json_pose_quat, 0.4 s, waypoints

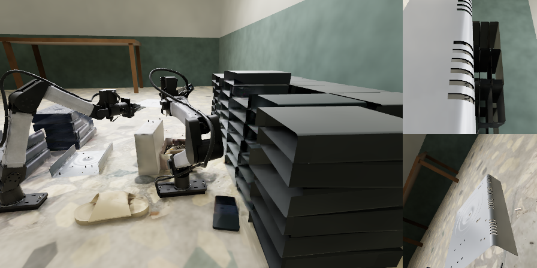R 274 -286 341, 100 -6 -7, -9 -50 -86, 37. L 429 -101 271, 78 -62 -6, 4 -5 100, 3. Camera -682 -289 514, 92 -14 -36, -15 -99 0
{"right": {"position": [0.274, -0.286, 0.341], "rotation": [0.320, -0.624, 0.383, -0.602], "gripper": 0.037}, "left": {"position": [0.429, -0.101, 0.271], "rotation": [0.615, 0.657, 0.314, 0.303], "gripper": 0.003}}

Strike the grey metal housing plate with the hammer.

{"right": {"position": [0.272, -0.298, 0.227], "rotation": [0.057, -0.878, 0.090, -0.466], "gripper": 0.036}, "left": {"position": [0.427, -0.101, 0.288], "rotation": [0.625, 0.647, 0.314, 0.303], "gripper": 0.000}}
